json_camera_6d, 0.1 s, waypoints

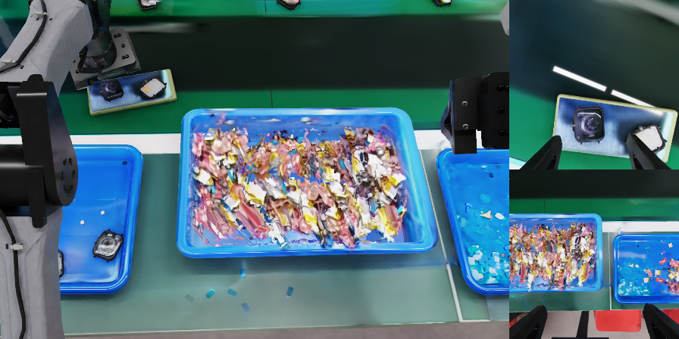R 247 -50 490, -2 0 100, 100 -2 2, 92. L -260 -172 845, -13 16 98, 92 -35 18, 63. Camera 715, 3 -48 -88
{"right": {"position": [0.247, -0.050, 0.490], "rotation": [-0.016, -1.000, 0.003, 1.000, -0.016, 0.022], "gripper": 0.092}, "left": {"position": [-0.260, -0.172, 0.845], "rotation": [-0.367, -0.925, 0.097, 0.920, -0.347, 0.181], "gripper": 0.063}}

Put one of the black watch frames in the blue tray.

{"right": {"position": [0.247, -0.050, 0.490], "rotation": [-0.016, -1.000, 0.003, 1.000, -0.016, 0.022], "gripper": 0.092}, "left": {"position": [-0.262, -0.169, 0.847], "rotation": [-0.362, -0.926, 0.107, 0.921, -0.338, 0.192], "gripper": 0.062}}
